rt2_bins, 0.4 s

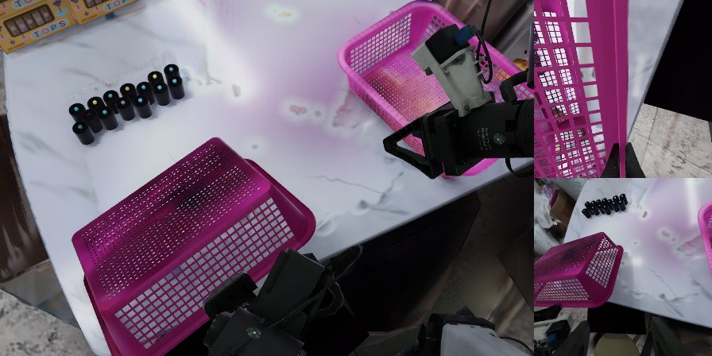R 238 -278 313, 64 32 -70, 9 -93 -34, 56. L 220 -10 141, 54 1 -84, -84 -12 -53, 7. Camera 67 31 818, 38 -24 -89, -54 -84 0

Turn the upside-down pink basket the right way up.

0 128 128 128 128 128 128 103 137 120 167 95 150 138 255
